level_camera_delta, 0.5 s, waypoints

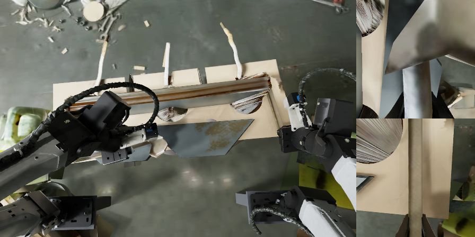R 305 695 145, -10 93 35, 99 5 16, 17. L -125 671 104, 30 95 4, 22 -3 -98, 30. Camera 725, 1 97 26, 100 -1 0

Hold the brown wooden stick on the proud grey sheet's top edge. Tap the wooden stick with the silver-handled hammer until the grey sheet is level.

R509512524511505496483 L511530512504501494470
